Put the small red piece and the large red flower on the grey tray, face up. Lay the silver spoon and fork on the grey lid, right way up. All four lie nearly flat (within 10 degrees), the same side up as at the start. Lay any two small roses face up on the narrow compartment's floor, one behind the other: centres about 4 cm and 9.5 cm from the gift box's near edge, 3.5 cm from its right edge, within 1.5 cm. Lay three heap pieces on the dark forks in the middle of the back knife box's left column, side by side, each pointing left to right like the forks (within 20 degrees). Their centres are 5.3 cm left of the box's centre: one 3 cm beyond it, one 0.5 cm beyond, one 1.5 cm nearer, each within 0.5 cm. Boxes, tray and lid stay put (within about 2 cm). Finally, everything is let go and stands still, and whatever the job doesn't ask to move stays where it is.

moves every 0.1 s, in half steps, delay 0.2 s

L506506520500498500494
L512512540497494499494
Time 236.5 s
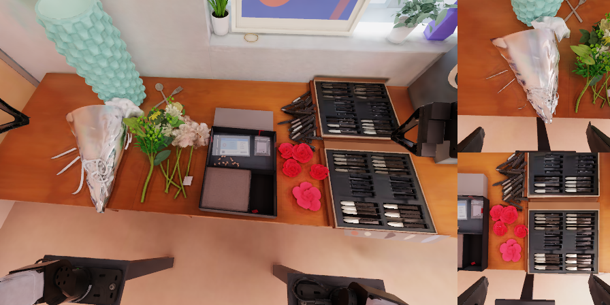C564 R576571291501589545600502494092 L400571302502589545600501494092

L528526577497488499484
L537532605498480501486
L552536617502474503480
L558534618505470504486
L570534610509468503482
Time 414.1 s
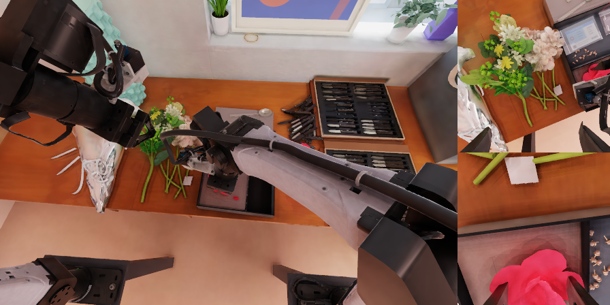C564 R492635294480598505524500597050 L453586307518593533588500452078

R503504498500498500520
R503504498500498500511
R503504498
R503504498
R503504498
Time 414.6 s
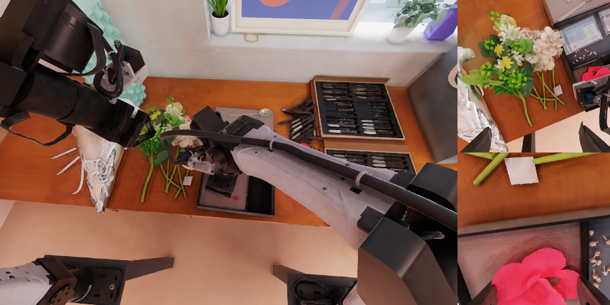C564 R492635294480598505524500597069 L453586307518593533588500452078

R503504498
R503504498
R505504497
R505504497
R505504497
R503502498
hold
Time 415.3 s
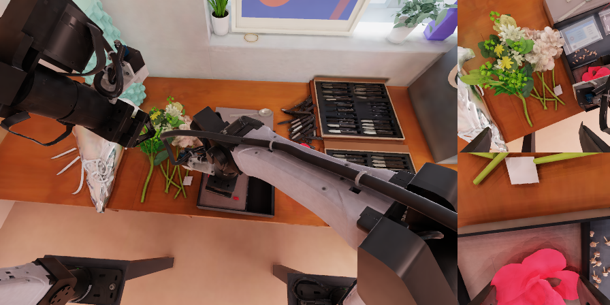C564 R492635294480598505523500597069 L453586307518593533588500452078

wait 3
R498480501502502503500
R497462502507502507500
R503436508512502511500
R511412512517504515500
R541422525516510513500
R576446538513516508500
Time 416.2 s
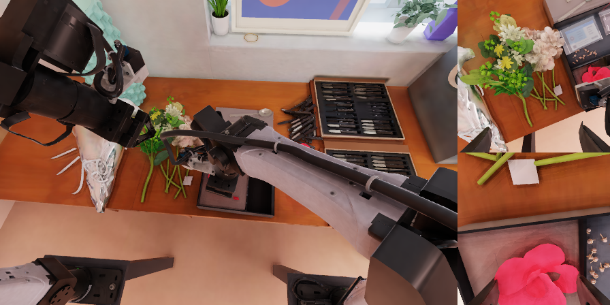C564 R492629294477597509523497597069 L453586307518593533588500452078

R612474545508522504494
R627486545509522503494
R633484540511522505493
R633482533512522504500
R630486521512522504494
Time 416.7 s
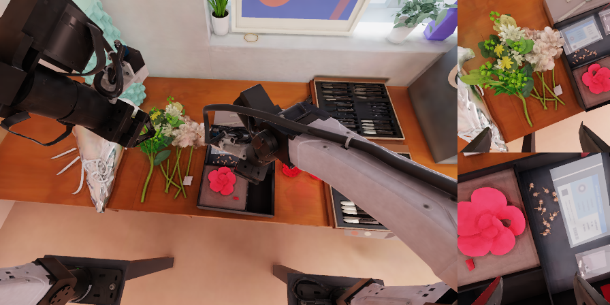C564 R515625303477595519540491591062 L453586307518593533588500452078

R628492510509520503500
R601510499502516503500
R577526496497510502500
R536530493492504503500
R513528494492500503500
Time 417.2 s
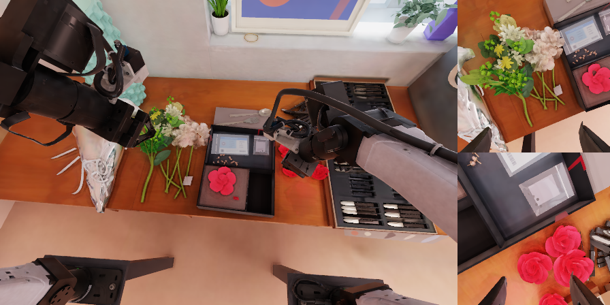C564 R541627306482595526556487582056 L453586307518593533588500452078

R496520498493498504500
R495516496493498504500
R496508498495498503500
R496506498
R496506498
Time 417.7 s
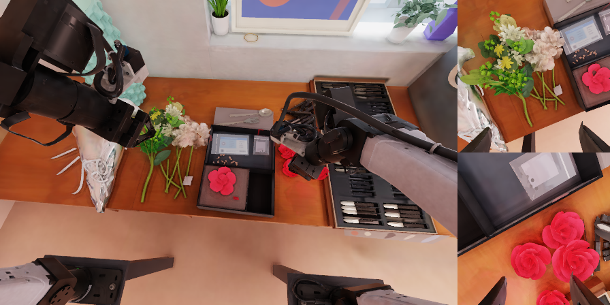C564 R543629306483595525556489582056 L453586307518593533588500452078

R496506498
R496504498
hold
hold
hold
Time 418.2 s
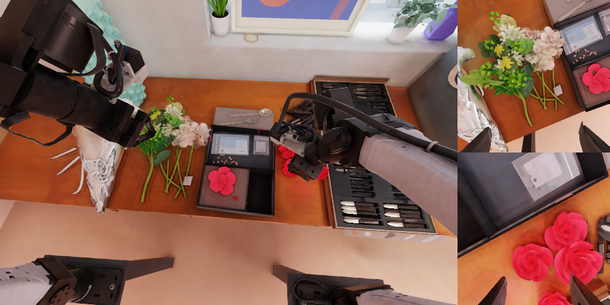C564 R543630305482596523555490583056 L453586307518593533588500452078

hold
hold
R501512502497500499500
R501524502493500500500
R501536502490500500500
R499538503490500500500
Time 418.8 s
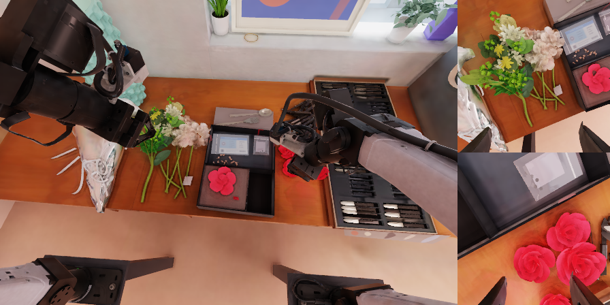C564 R543632305482596521555493583056 L453586307518593533588500452078

R499536506492500498500
R498536508492500498500
R498530508
R498522511497500499500
R499508513
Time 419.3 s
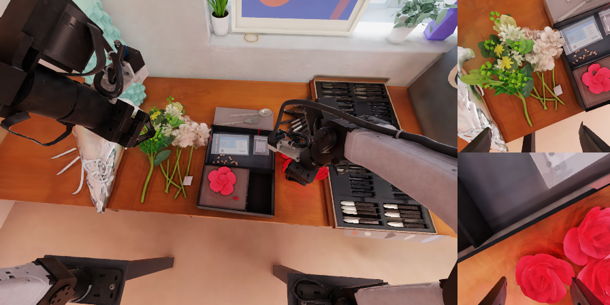C564 R543642303483598510556501583056 L453586307518593533588500452078

R498502511
R499498513
R499498513
R499498513
R499498513
R498498511
R498500508
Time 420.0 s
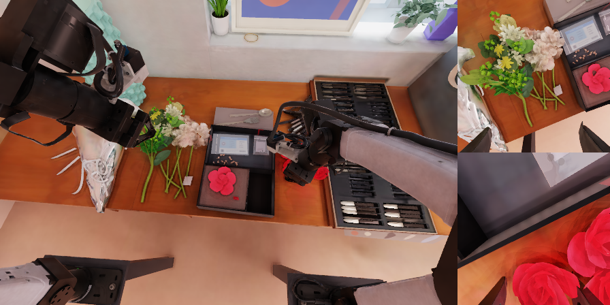C564 R543643303483598509556502583056 L453586307518593533588500452078

R499500506
R499498506
R499498503
hold
hold
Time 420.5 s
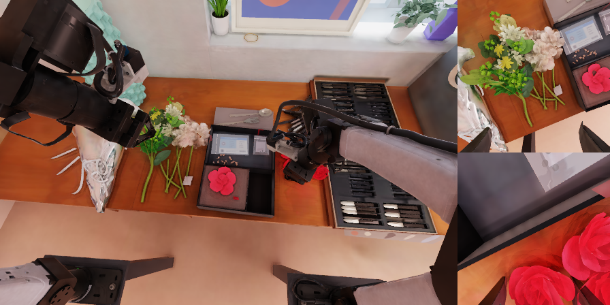C564 R543643304483598510556501583056 L453586307518593533588500452078

R500498500502500499467
R500498500502500499467
R500500500500500500485
R500500500500500500491
R500500500500500500491
R500498500500500500491
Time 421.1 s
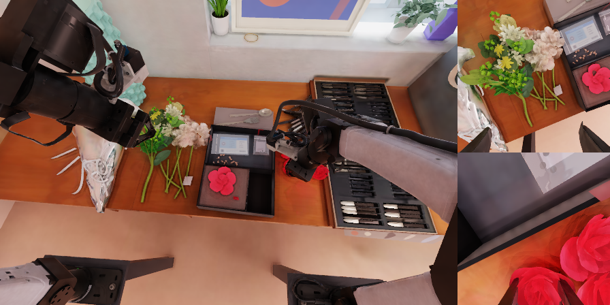C564 R543643305483598510556501583032 L453586307518593533588500452078

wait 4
R499482503506500501490
R499464506510500500490
R498434508520500501490
R499406513528500503490
R493396507534496504490
R486402500531494503490
R459432482523480499490
